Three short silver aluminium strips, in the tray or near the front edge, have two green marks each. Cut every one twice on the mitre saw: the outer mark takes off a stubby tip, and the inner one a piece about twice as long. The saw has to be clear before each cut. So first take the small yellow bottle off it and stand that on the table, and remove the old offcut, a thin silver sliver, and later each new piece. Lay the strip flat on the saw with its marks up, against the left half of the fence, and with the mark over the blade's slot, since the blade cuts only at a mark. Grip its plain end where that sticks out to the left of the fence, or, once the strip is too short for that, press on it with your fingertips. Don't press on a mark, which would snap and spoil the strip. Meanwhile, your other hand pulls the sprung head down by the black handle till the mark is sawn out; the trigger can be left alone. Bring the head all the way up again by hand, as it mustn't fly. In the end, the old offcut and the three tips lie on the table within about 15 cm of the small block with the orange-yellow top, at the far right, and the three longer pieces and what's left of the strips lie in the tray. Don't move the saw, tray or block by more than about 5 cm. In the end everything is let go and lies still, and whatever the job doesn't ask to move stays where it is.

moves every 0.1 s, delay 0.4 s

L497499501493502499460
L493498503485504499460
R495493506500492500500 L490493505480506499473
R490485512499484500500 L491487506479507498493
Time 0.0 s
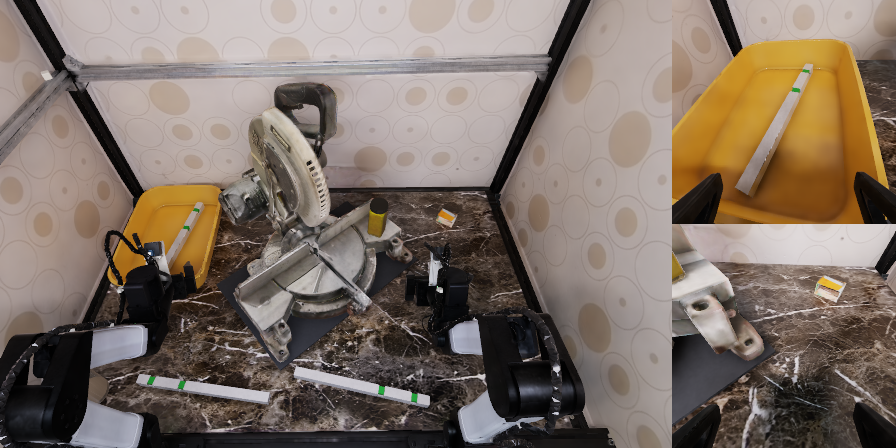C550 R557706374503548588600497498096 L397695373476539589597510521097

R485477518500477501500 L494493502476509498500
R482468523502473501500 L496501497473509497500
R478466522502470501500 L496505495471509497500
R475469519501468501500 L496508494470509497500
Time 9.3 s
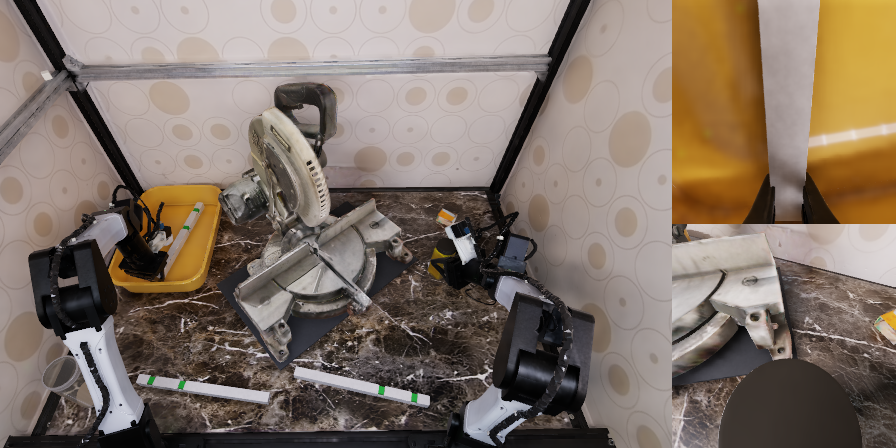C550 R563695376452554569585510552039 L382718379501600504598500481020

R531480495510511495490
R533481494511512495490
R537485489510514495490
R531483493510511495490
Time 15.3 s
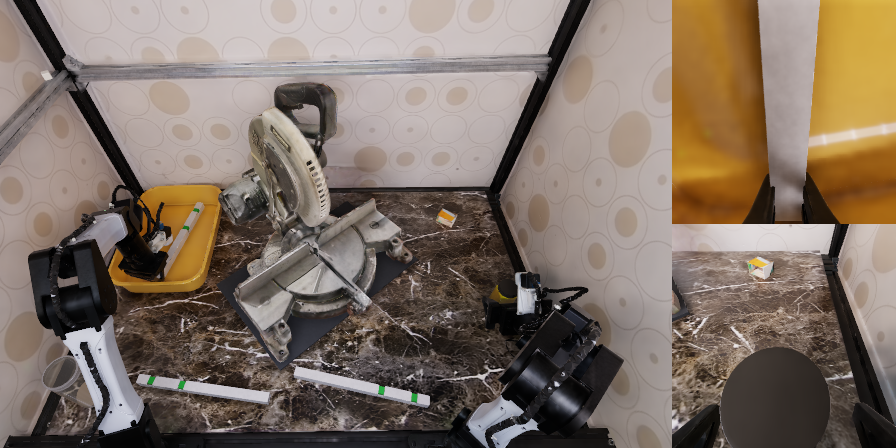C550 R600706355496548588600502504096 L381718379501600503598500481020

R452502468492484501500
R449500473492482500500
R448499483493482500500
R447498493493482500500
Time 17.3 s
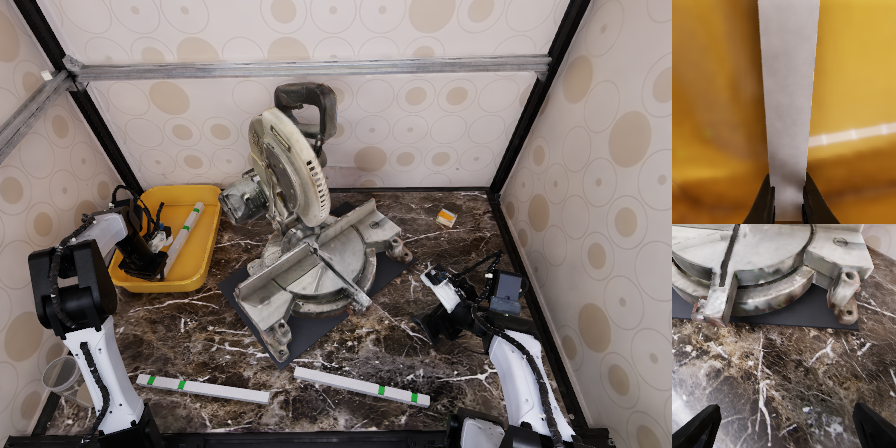C550 R547693345452566557573494568096 L381718379501600503598500481020

R475498510496494496500
R477499510495495495500
R473499509495494495500
R463497512494490495500
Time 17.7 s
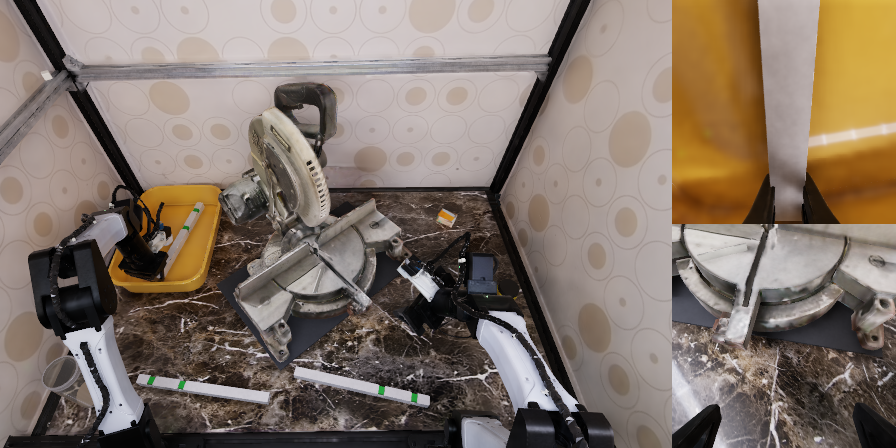C550 R536691348448570549564494577096 L381718379501600503598500481020

R474499508495494496500
R475500508495494495500
R473500507494492494500
R466499510494490494500
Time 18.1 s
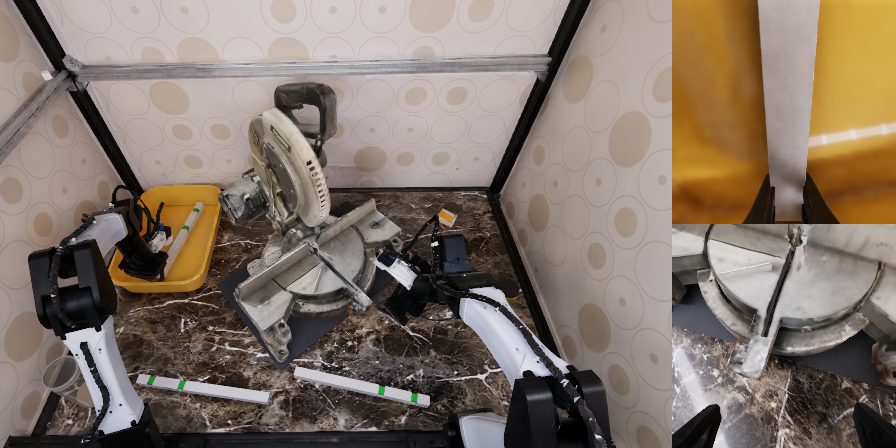C550 R526689352445574540554495584096 L381718379501600503598500481020

R474501507495492495500
R480503503496493495500
R484503501496494495500
R483502502497494495500
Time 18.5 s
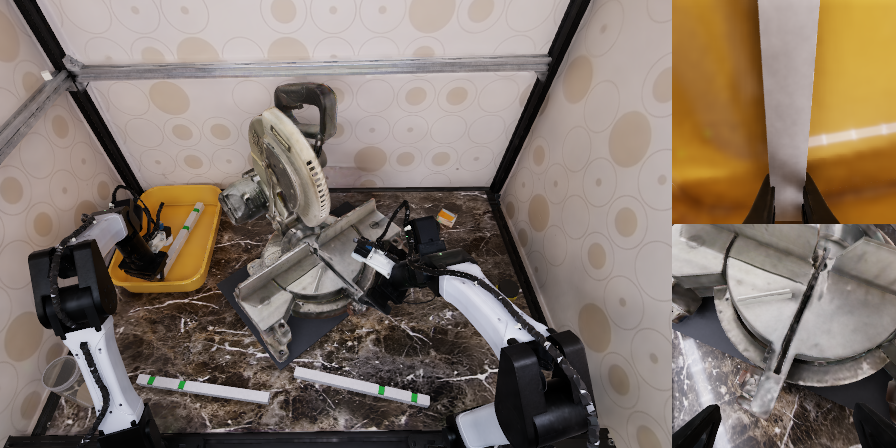C550 R515688356443577530544497590096 L381718379501600503598500481020

R485503502497494495500
R489504500497495495500
R491504500497496496500
R492505499497497496500
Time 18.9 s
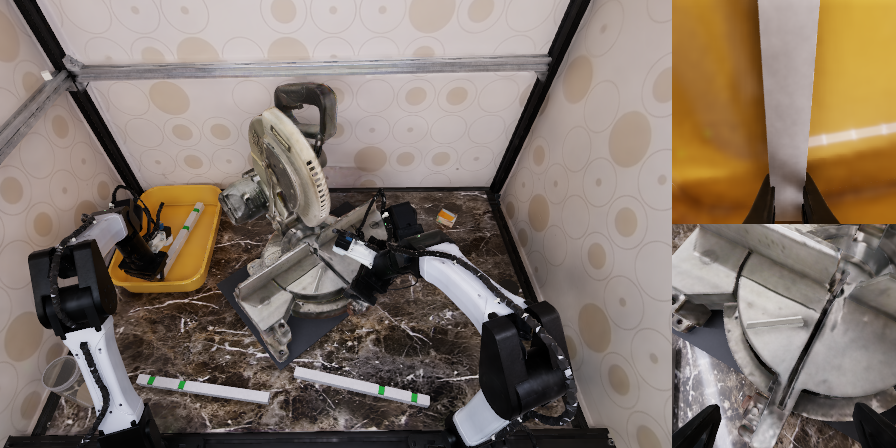C550 R507687358443579523536499593096 L381718379501600503598500481020

R493504499498497496500
R492504499498497496500
R492504500498497496500
R495504499498498496500
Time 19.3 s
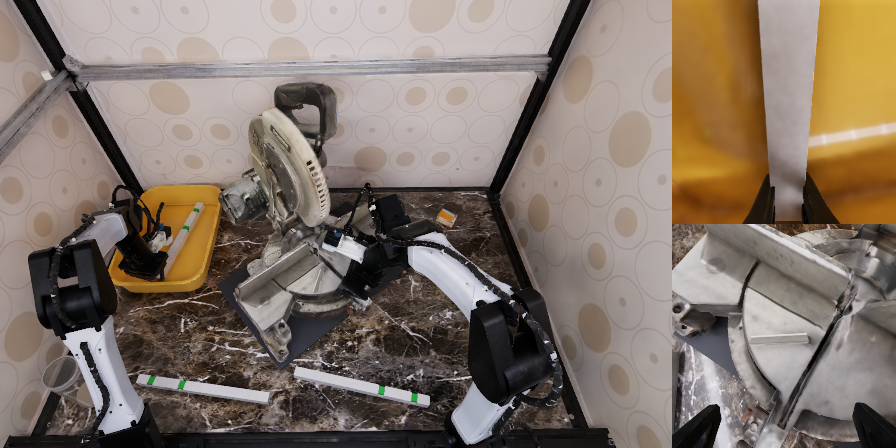C550 R503686360443580518531500595096 L381718379501600503598500481020

R498505498499499497500
R501506497499499497500
R501506498499499497500
R501506498499500497500
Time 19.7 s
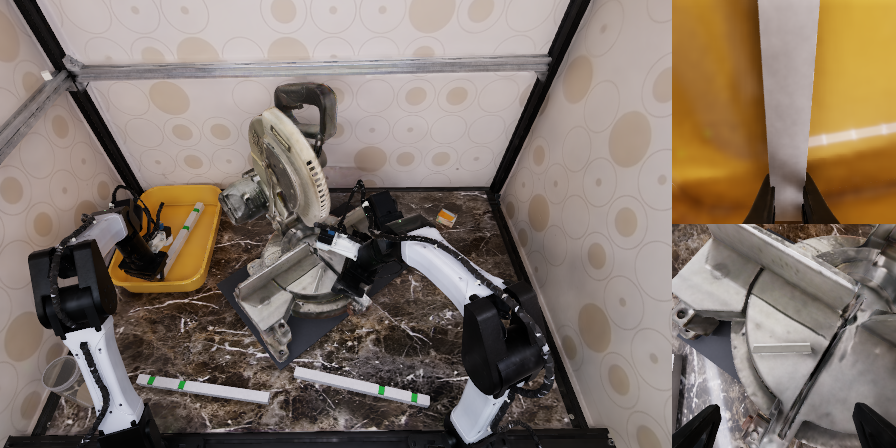C550 R500686360443581516528501596096 L381718379501600503598500481020

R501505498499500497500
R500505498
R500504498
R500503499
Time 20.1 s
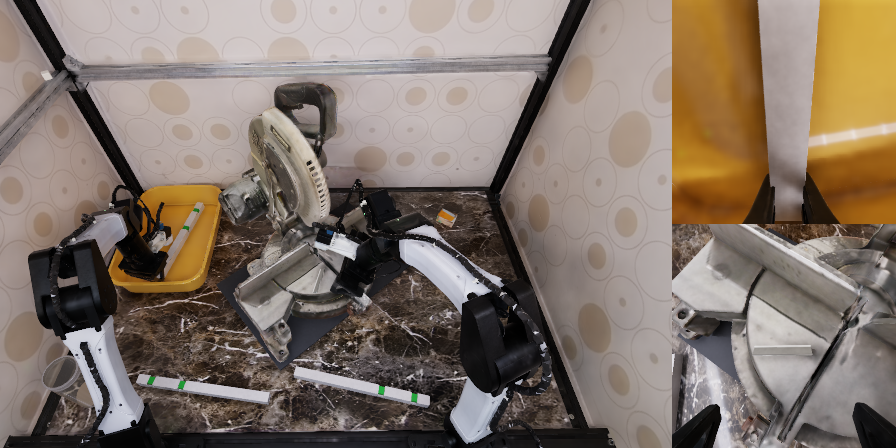C550 R500686360443581515527501596096 L381718379501600503598500481020

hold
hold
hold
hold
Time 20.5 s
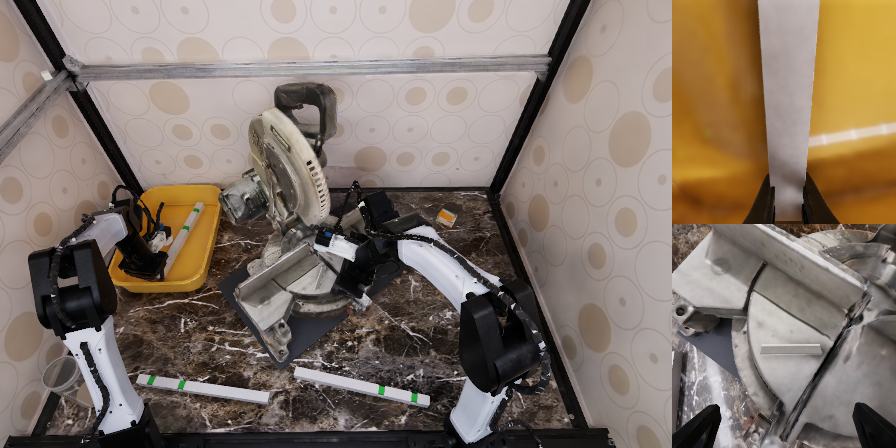C550 R500687360445582514527501596096 L381718379501600503598500481020

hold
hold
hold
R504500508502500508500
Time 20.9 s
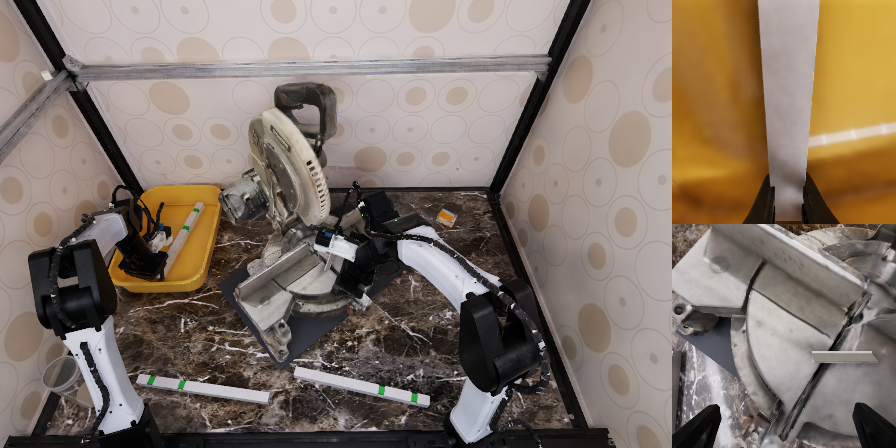C550 R500687360446583515527501596096 L381718379501600503598500481020

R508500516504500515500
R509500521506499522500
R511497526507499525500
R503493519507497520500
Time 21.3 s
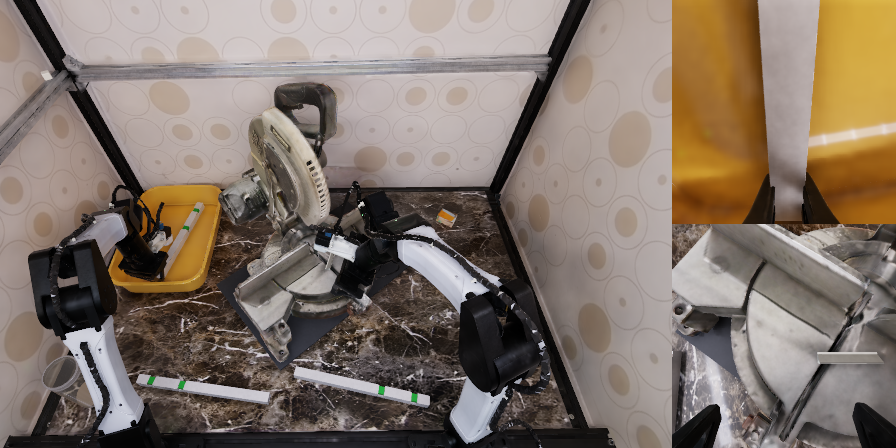C550 R500687360445582515527501596096 L381718379501600503598500481020

R499492517508496520500
R499492514508496520500
R502494514507496520500
R503495512506498515500
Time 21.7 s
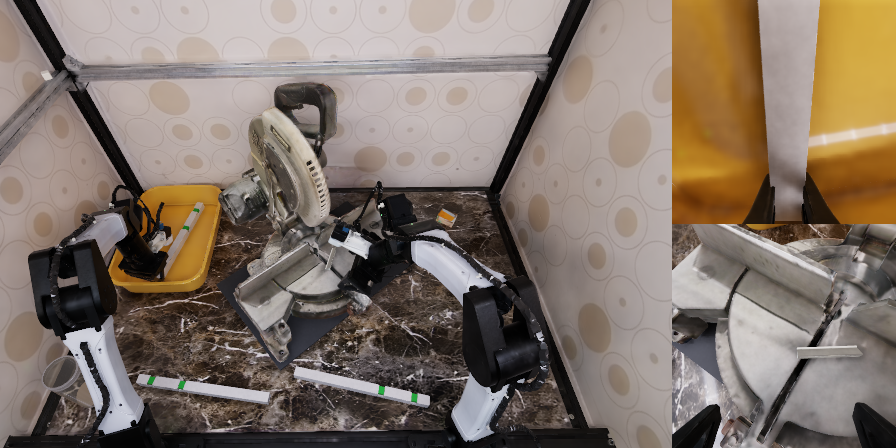C550 R505689366434573518530504595096 L381718379501600503598500481020

R502493510506498513500
R501493507505498512500
R503494508504498513500
R505496509503499513500
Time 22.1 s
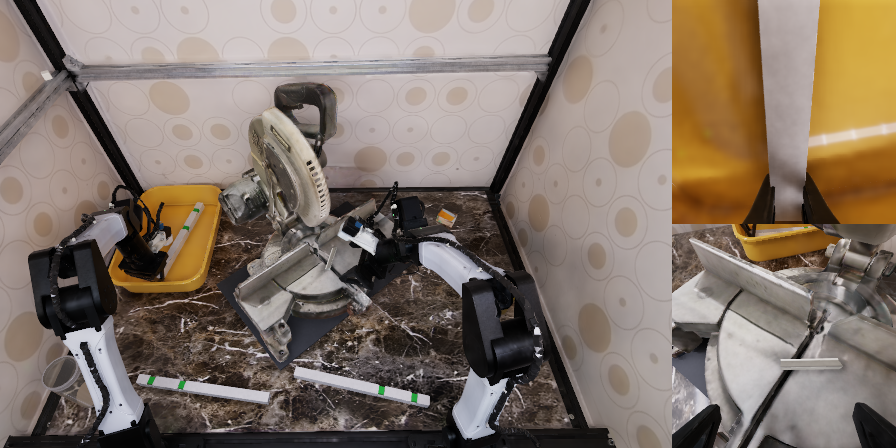C550 R505689370423560520528503596096 L381718379501600503598500481020

R506498508502499513500
R504496506502499511500
R502495504502499509500
R502495502501499506500
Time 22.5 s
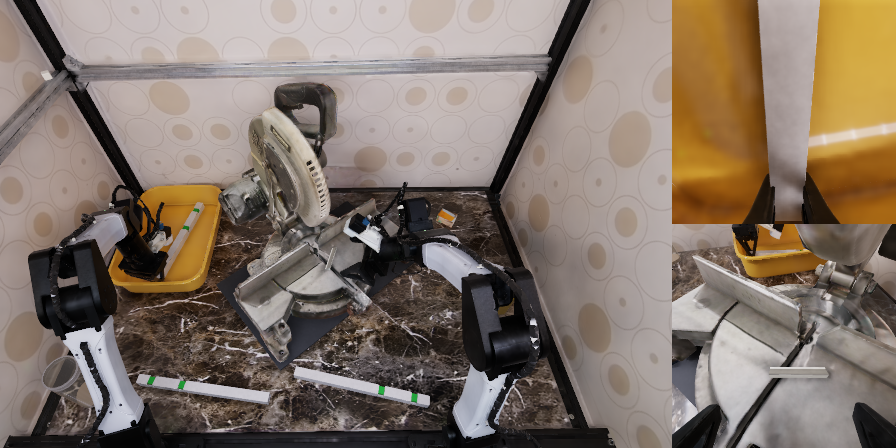C550 R506688373417552522527501596096 L381718379501600503598500481020

R502497500501499505500
R503499499500500504500
R503499499500500504500
R504500499499500503500
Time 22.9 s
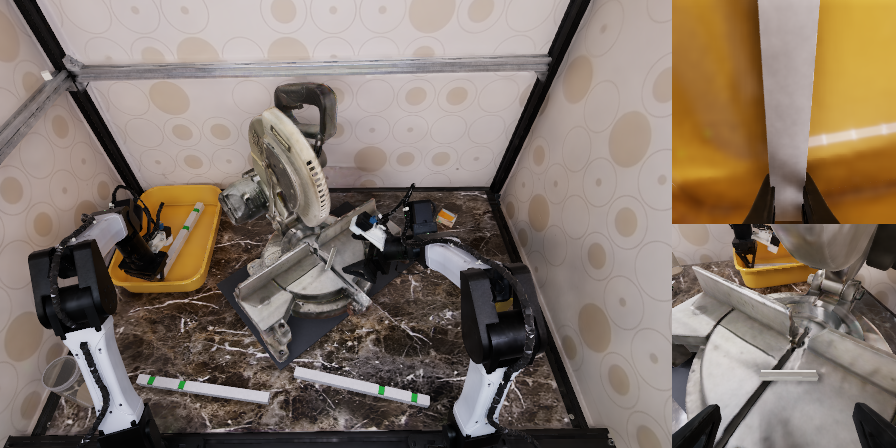C550 R506688375414545523526501596096 L381718379501600503598500481020

R503499500
hold
hold
hold
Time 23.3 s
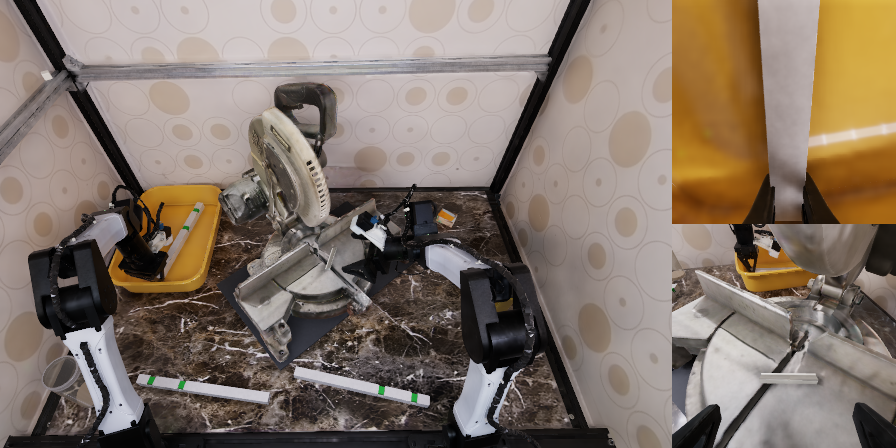C550 R506687375413543523526501597096 L381718379501600503598500481020

hold
hold
R490509504
R481516507
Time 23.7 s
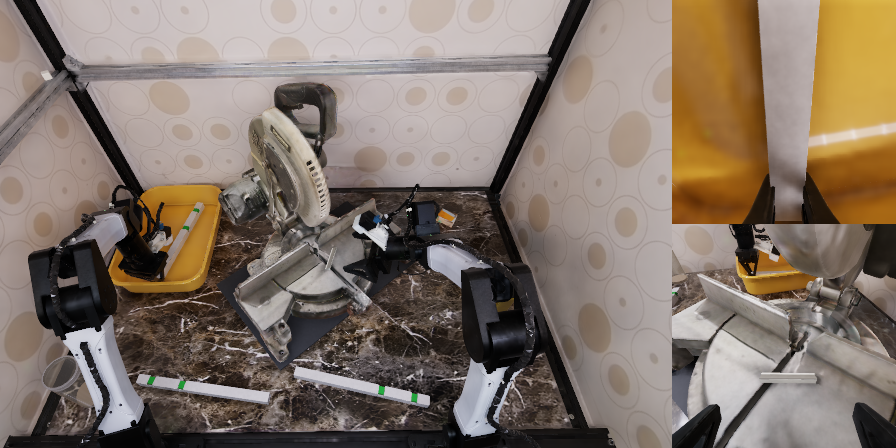C550 R507687375412541523526502597096 L381718379501600503598500481020

R477519509
R476518507
R481514508502502499500
R486510509503503499500
R489509509502503498500
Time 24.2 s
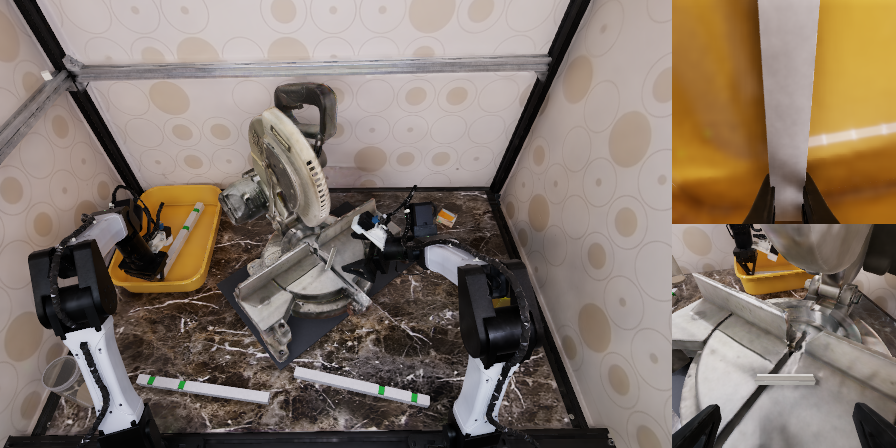C550 R505690376411541522526503597096 L381718379501600503598500481020

R491508507502503498500
R491508506502502498500
R492507505502502498500
R492508505502502498500
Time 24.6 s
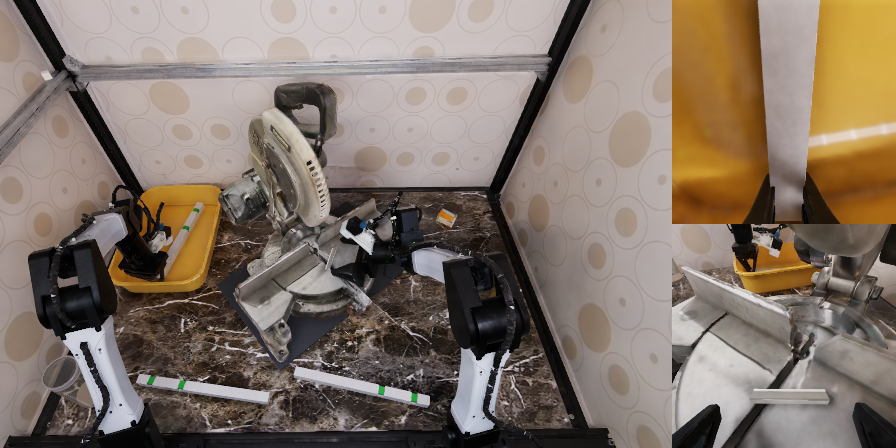C550 R499695377411540521525505597096 L381718379501600503598500481020

R493508504502502498500
R495506503502502498500
R496504502
R497503502
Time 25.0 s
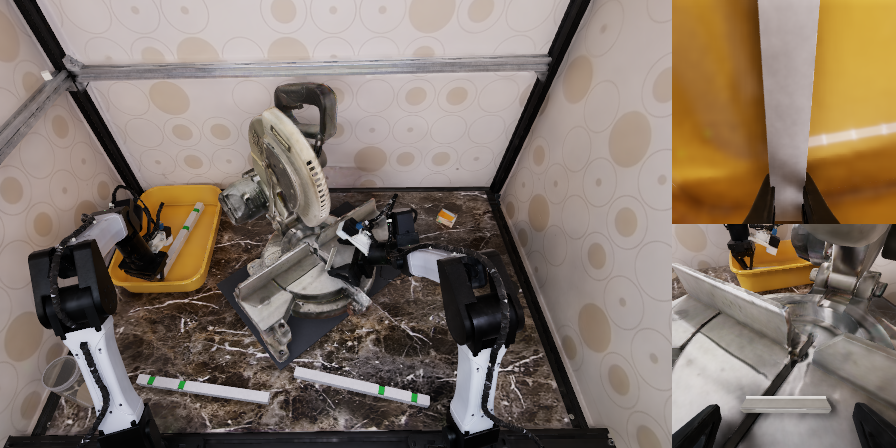C550 R497697379411540522526504597096 L381718379501600503598500481020

R497503502
R497503501
R497503501
R498502501
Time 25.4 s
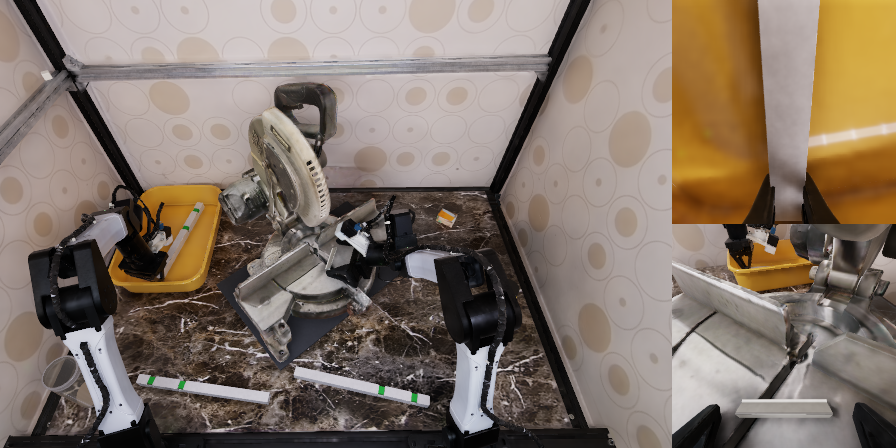C550 R497698379411540523526504596096 L381718379501600503598500481020

R499501500
R501500500500500499460
R501500500499500499460
R501500499499500500460
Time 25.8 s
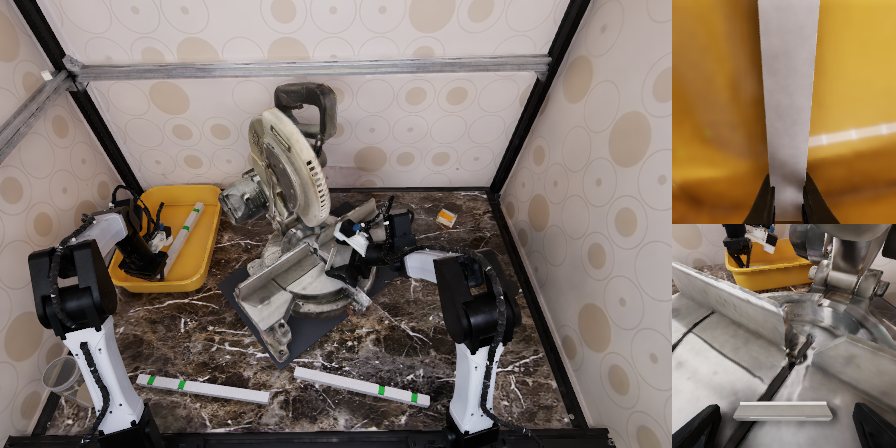C550 R496698379412540524527502596096 L381718379501600503598500481020

R501500499499500500460
R501500499499500499460
R501500499499500499460
hold
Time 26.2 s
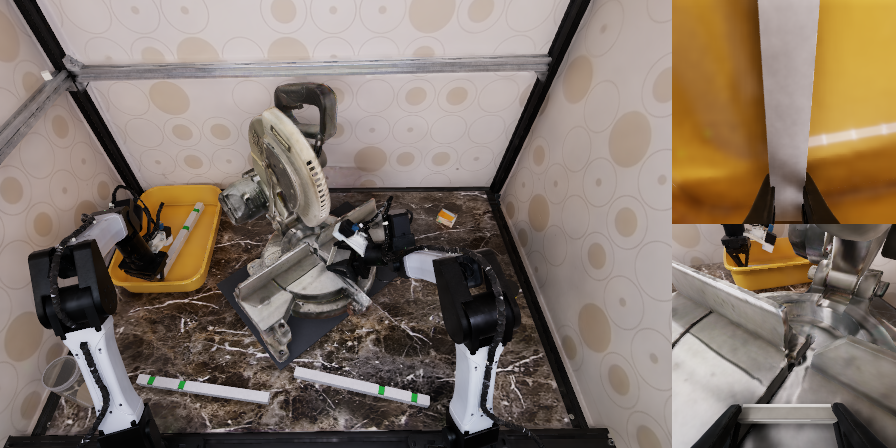C550 R496698379412541524527502596065 L381718379501600503598500481020

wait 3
R514495496
R528489492
R526489491
R534484492501502501490
